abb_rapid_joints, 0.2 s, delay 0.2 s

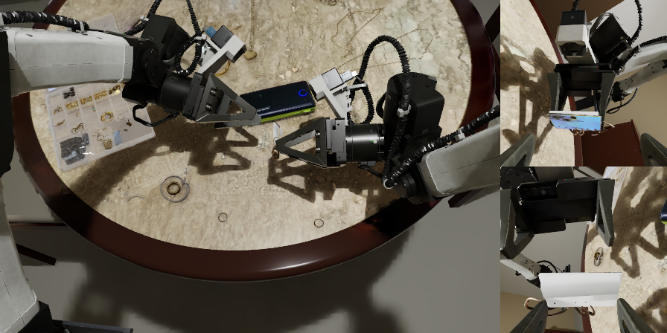R joints 23 120 47 54 -68 48, 316 -5 92, -4 99 -12, 42 -9 -90, 64. L joints -14 123 79 -35 82 17, 349 50 125, -22 -97 -13, -49 -1 87, 94. Camera 42 -13 568, 44 11 -89, 10 -99 -7
T_ROB_R: MoveAbsJ [23.1,120.2,47.3,54.4,-68.3,47.8], vmax, fine, tool0;
T_ROB_R: g_MoveTo 63.6;
T_ROB_L: MoveAbsJ [-14.2,123.3,79.3,-34.8,82.4,16.9], vmax, fine, tool0;
T_ROB_L: g_MoveTo 94.0;

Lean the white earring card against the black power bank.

T_ROB_R: MoveAbsJ [22.7,119.4,48.2,55.9,-68.9,46.7], vmax, fine, tool0;
T_ROB_R: g_MoveTo 60.7;
